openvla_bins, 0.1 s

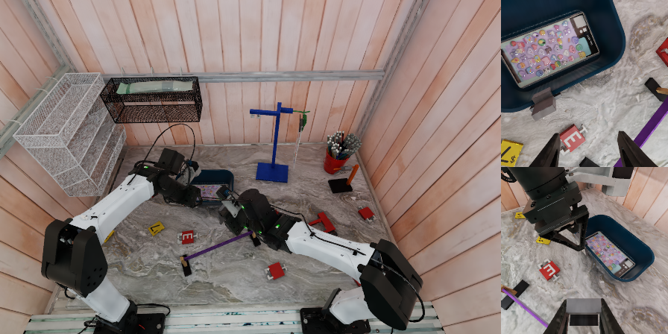R -83 136 789, -68 -9 72, 58 -67 47, 28. L -198 114 867, 32 38 87, 90 16 -40, 54. Camera 893, 0 -64 -77

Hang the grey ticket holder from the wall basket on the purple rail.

120 134 129 126 132 133 62 126 128 130 126 122 125 152
